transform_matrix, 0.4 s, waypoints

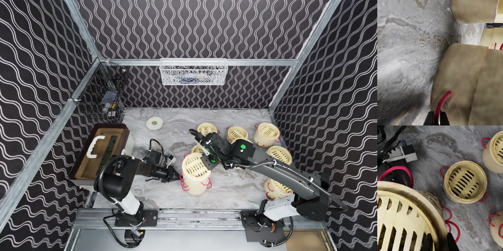R 212 -22 241, 40 32 -86, 64 -77 1, 15. L 194 104 27, -6 -88 -48, -1 -48 88, 7. Camera -115 57 895, 62 0 -79, 0 -100 0
right matrix: 0.656 0.641 0.400 0.212 0.553 -0.768 0.323 -0.022 0.514 0.009 -0.858 0.241; gripper: 0.015
left matrix: 0.998 -0.013 -0.057 0.194 -0.057 -0.475 -0.878 0.104 -0.016 0.880 -0.475 0.027; gripper: 0.007

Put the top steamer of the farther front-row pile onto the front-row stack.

right matrix: 0.654 0.639 0.405 0.212 0.554 -0.769 0.319 -0.024 0.516 0.016 -0.857 0.239; gripper: 0.040
left matrix: 0.998 -0.012 -0.056 0.195 -0.055 -0.474 -0.879 0.104 -0.016 0.881 -0.474 0.028; gripper: 0.005
